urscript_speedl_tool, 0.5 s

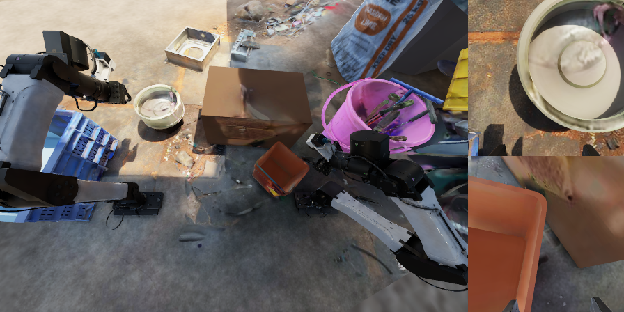R 302 499 232, -46 70 55, 58 -23 78, 50. L -396 445 417, -2 85 53, 100 4 -2, 50. Camera 710, 4 92 39, 100 -5 0

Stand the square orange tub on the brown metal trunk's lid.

speedl(in_tool([-0.009, -0.024, -0.003, 0.09, -0.06, 0.27]), a=5) # right
rq_move(119) # right
speedl(in_tool([0.000, 0.000, 0.000, 0.00, 0.00, 0.00]), a=5) # left
rq_move(121) # left
